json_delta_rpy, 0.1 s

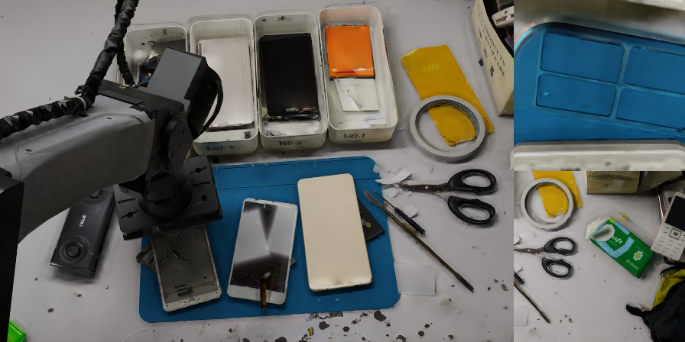R 272 -277 322, 48 0 -87, 0 -100 0, 93. L 306 132 17, 12 4 -99, 24 -97 -1, 63. Camera -4 5 704, 48 4 -88, 1 -100 -4

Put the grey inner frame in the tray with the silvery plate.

{"left": {"position": {"x": 0.0, "y": -0.1, "z": 13.5}, "grip": 0.56}}
